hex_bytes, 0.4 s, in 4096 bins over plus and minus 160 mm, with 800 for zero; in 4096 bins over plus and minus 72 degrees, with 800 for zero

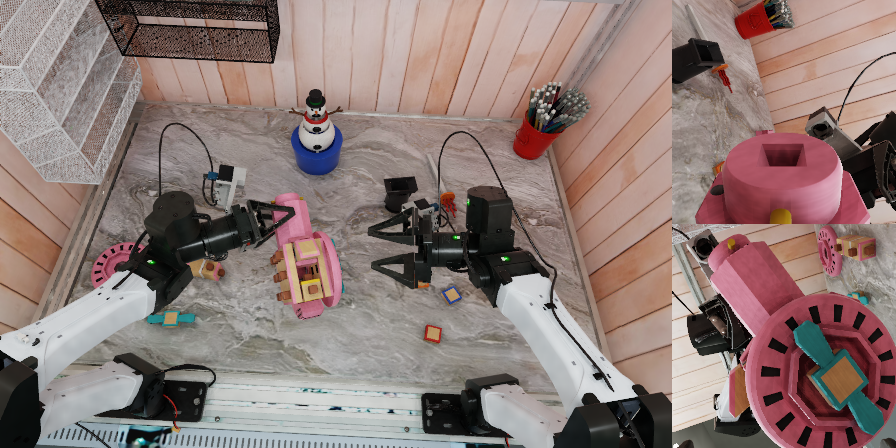R 80 616 310, -98 18 10, 15 95 -28, 81. L -79 623 374, 90 14 41, 27 -92 -28, 60. Camera 853, 2 86 50, 100 -2 0

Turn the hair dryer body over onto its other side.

87C87B7246FE83278D1C07C36C3944A3976E81B7D9
